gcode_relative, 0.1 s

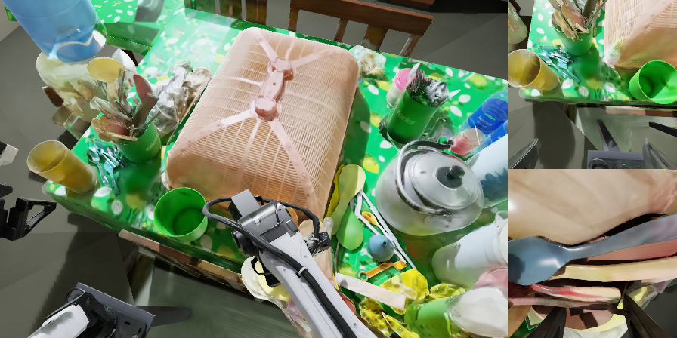R 257 -47 120, 1 -25 -97, -81 -58 14, 51. L 178 423 314, 56 -1 -83, 0 -100 1, 92. Camera 153 -18 768, 43 16 -89, 34 -94 0

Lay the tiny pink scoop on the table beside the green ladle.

T1 G91 G1 X-3.1 Y3.0 Z2.0 A0.4 B-0.2 C0.7 S50.1
